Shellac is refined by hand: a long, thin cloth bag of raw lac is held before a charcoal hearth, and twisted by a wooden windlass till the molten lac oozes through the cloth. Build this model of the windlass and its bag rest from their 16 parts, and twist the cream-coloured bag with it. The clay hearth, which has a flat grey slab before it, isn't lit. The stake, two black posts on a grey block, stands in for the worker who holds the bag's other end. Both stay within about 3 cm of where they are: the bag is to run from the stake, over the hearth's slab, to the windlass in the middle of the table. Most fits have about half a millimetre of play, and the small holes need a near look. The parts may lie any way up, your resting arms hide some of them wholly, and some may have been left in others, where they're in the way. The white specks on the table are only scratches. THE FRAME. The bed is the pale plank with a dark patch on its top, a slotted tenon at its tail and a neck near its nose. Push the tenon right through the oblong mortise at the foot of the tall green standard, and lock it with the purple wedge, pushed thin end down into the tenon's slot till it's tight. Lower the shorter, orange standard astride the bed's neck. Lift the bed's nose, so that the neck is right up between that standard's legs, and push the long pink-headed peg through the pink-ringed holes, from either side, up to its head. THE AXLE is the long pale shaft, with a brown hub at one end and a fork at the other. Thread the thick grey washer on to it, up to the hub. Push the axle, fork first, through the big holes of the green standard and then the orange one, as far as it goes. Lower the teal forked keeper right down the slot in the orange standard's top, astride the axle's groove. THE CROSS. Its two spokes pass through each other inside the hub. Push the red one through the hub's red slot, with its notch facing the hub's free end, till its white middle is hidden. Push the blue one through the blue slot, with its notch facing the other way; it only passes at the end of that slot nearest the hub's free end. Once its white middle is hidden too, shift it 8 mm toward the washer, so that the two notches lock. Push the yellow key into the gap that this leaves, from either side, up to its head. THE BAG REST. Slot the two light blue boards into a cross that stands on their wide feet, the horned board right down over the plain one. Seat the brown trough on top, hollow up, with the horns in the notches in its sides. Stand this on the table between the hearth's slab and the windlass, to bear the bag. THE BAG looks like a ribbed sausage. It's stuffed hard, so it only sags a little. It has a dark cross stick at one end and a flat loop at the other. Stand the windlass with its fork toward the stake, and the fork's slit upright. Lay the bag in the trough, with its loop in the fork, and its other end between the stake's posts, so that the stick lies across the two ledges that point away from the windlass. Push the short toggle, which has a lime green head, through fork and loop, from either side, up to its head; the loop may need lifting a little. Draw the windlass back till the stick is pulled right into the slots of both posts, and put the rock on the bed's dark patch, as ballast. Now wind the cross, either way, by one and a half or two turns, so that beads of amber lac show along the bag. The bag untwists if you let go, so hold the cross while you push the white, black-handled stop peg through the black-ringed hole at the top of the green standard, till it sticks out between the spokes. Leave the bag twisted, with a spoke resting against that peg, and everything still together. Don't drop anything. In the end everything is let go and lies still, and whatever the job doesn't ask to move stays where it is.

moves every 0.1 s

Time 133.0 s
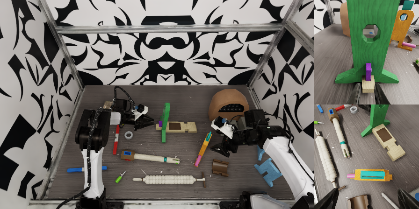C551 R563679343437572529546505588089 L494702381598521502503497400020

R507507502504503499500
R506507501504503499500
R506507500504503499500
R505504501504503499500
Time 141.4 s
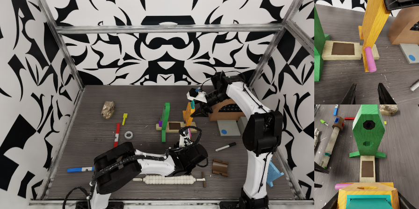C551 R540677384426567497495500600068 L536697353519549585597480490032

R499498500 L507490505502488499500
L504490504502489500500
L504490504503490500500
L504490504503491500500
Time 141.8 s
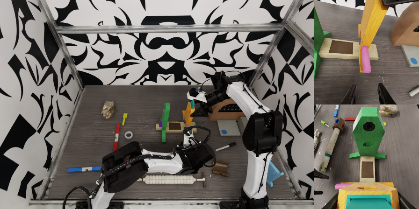C551 R540677384426567497495500600068 L539698354513550585598480497032

L504490504503491500500
L503489504503492499500
L501487504504494499500
L498487503504495499500
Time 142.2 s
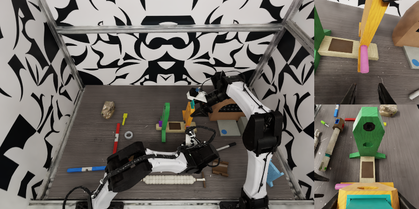C551 R540677384426567497495500600068 L541698354509552585598481501032

L498487503505496499500
L500486503505496499500
L500486503505496499500
L501487503504497499500
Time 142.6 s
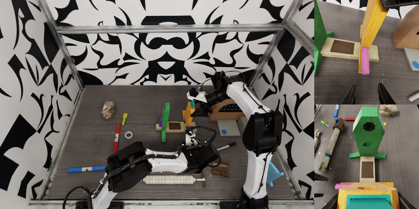C551 R540677384426567497495500600068 L540696355508550586598480503032

L500492502503498499500
L499497501
hold
hold
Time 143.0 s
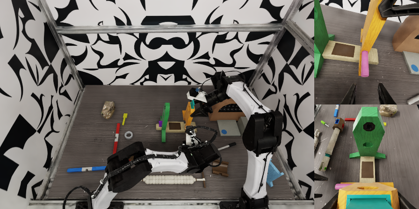C551 R540677384426567497495500600068 L540695355506548588598480504032

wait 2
L499503505
L497506511500499500500
L497509516
L497512518
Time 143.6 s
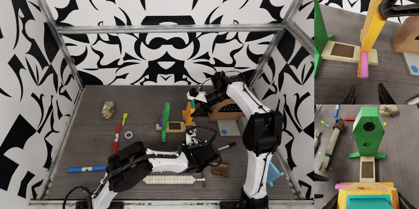C551 R540677384426567497495500600068 L540696356506547588598479505032

L497513519499500500500
L498511517
L501509513
L502509511
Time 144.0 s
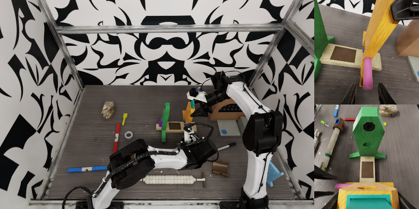C551 R540677384426567497495500600068 L539698361504547588598479506032

L502510510
L502510511
L502510511
L502508509
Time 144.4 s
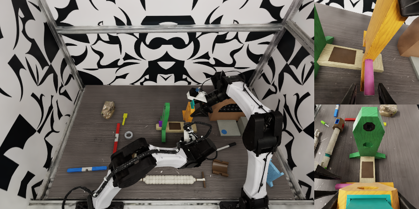C551 R540677384426567497495500600068 L539700363504547588598480506032

L503505506
L503503504
L503503504
L503503504
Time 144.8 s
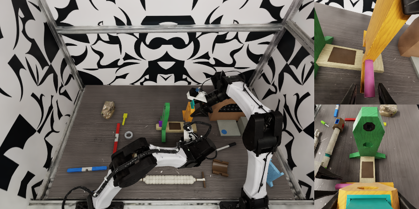C551 R540677384426567497495500600068 L539700364504547588598480506032

L503503504
L502503503
L502502502
hold
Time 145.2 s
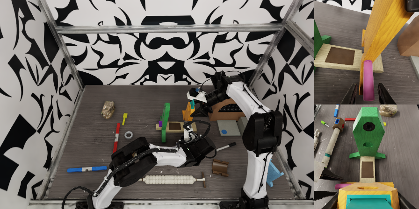C551 R540677384426567497495500600068 L539701364506548587598479505032

hold
hold
hold
L500499501500499499473
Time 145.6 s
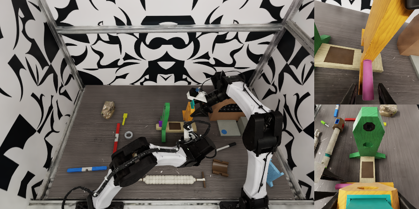C551 R540677384426567497495500600068 L540701364506548587598479504024

L500499501500499499473
L499499500500499499489
L499500500500499500491
L499500500500499500491
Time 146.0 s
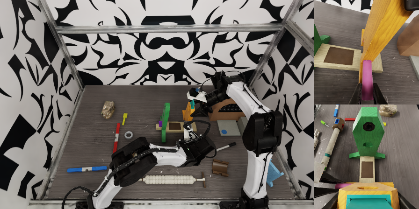C551 R540677384426567497495500600068 L540701365506548587598479505015

L499500500500500500491
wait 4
L500500497
L502500495
L502500492499501500490
L502501491498501500490
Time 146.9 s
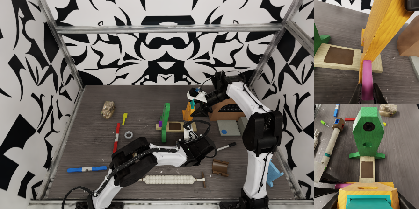C551 R540677384426567497495500600068 L540701365506548587598479505015

L501501490497502500490
L501501488496502501490
L501501488497502501490
L500501488497502501490
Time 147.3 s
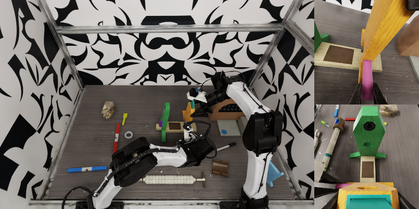C551 R540677384426567496495500600068 L540701364506549587597478505015

L500501489497502501490
L500501490497502502490
L500501490497503502490
L500501490497503502490
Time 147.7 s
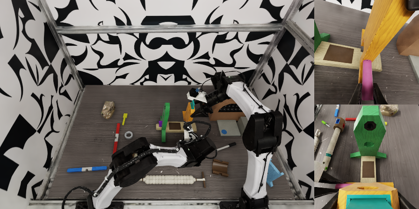C551 R540677383426567496495501600068 L540701363506549587597478505015

L499501491497502502490
L499501493498502501490
L500501496
L500502498
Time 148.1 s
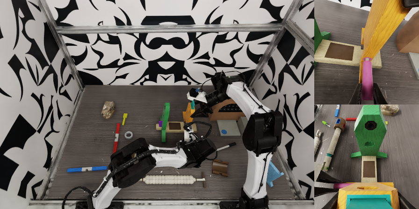C551 R540677383426567495496502600068 L540701362507550586598479504015

R499499502 L500502499
R499499502
R499499502
R499499502
R499499502
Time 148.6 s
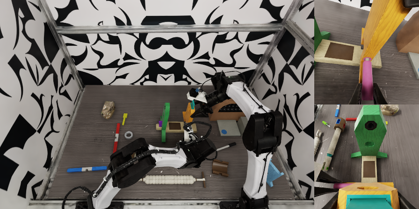C551 R540677383426567495496502600068 L540701362508550586598478504015

R499499502
R499499502 L500501499499500502490
R499499502 L500501497
R499499502 L500501495499500504490
R499499502 L501500492500500506490
R500499502 L501500489499500508490
R501499503 L502500488499501508490
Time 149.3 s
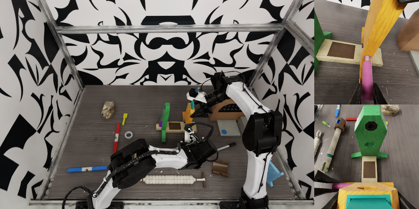C551 R540677383426567495496502600068 L540701360505551586598482504015

R501499502 L502500489499500508490
R501499503 L502501489500500508490
R501499503 L503501488500500509490
R501500503 L503502488500500509490
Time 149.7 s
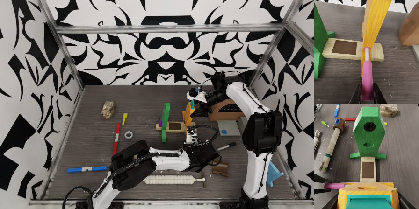C551 R540677383426567496495501600068 L539700356502553585599490503015

L503502494500499506490
L503503498501499504490
L503503499502499502490
L503504500
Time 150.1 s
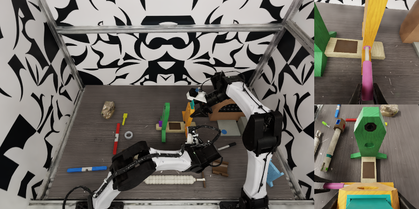C551 R540677383426567496495501600068 L539700355501554584600493503015

L503503500
L503504500
L503503500
L503502501
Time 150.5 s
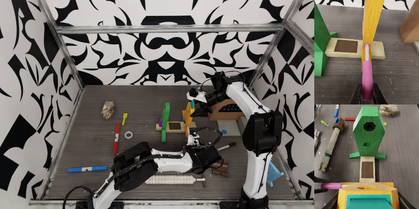C551 R540677384426567497495499600068 L540701355500552586600495503015

L502501502
R500500497 L501501502
R500500497
R500500496
R500500496
R500500497 L501501499
R500500497 L501501497499500501490
